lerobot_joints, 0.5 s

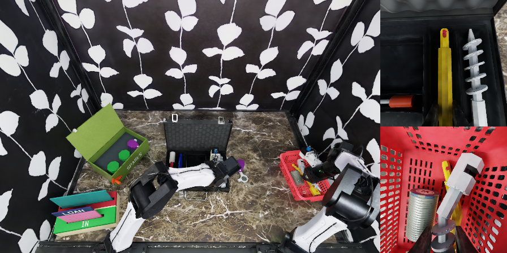R joints -35 102 67 -47 -11 -54, 296 -483 56, 24 7 -97, 29 -96 0, 27. L joints -58 124 88 -32 -29 -49, 323 -60 38, 57 -2 -82, -5 -100 -1, 16. Camera -114 51 893, 64 -1 -77, 0 -100 1
{"right_j1.pos": -35.4, "right_j2.pos": 101.7, "right_j3.pos": 66.7, "right_j4.pos": -46.7, "right_j5.pos": -11.2, "right_j6.pos": -53.6, "right_grip.pos": 30, "left_j1.pos": -58.5, "left_j2.pos": 123.9, "left_j3.pos": 87.7, "left_j4.pos": -32.0, "left_j5.pos": -28.8, "left_j6.pos": -49.1, "left_grip.pos": 17}

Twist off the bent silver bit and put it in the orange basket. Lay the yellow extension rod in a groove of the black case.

{"right_j1.pos": -35.4, "right_j2.pos": 99.7, "right_j3.pos": 71.8, "right_j4.pos": -55.4, "right_j5.pos": -11.0, "right_j6.pos": -53.5, "right_grip.pos": 43, "left_j1.pos": -58.4, "left_j2.pos": 124.7, "left_j3.pos": 88.6, "left_j4.pos": -30.6, "left_j5.pos": -30.7, "left_j6.pos": -49.2, "left_grip.pos": 0}
